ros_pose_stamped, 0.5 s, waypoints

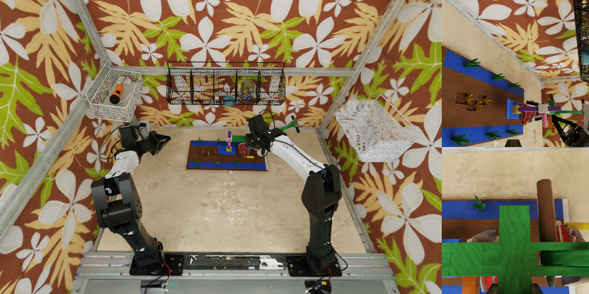R 500 -100 167, 63 1 -78, -1 -100 -2, 22. L 480 307 209, 68 -64 -34, 3 -44 90, 0. Camera -109 64 874, 63 0 -78, 0 -100 1
right_pose: {position: {x: 0.5004, y: -0.1003, z: 0.1669}, orientation: {x: -0.943, y: 0.008, z: -0.333, w: 0.010}}
right_gripper: {position: 0.0219}
left_pose: {position: {x: 0.4798, y: 0.3070, z: 0.2087}, orientation: {x: 0.793, y: 0.208, z: 0.304, w: 0.485}}
left_gripper: {position: 0.0000}

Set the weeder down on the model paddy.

right_pose: {position: {x: 0.5199, y: -0.1080, z: 0.1883}, orientation: {x: -0.919, y: 0.032, z: -0.392, w: 0.000}}
right_gripper: {position: 0.0000}
left_pose: {position: {x: 0.4799, y: 0.3070, z: 0.2088}, orientation: {x: 0.793, y: 0.207, z: 0.304, w: 0.485}}
